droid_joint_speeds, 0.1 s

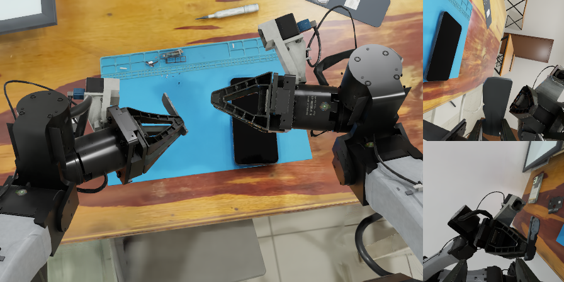R joints 5 73 34 33 -71 65, 286 -46 252, 25 97 -4, 32 -12 -94, 49. L joints -15 72 36 5 51 -73, 285 21 187, 34 -89 -32, 23 -25 94, 20. Camera 15 -6 838, 35 -3 -94, -14 -99 -2

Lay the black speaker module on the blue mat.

[0.12, 0.18, 0.15, 0.06, -0.14, 0.17, 0.48, 0.49, -0.04, -0.33, 1.41, 0.91, -0.10, 0.91]
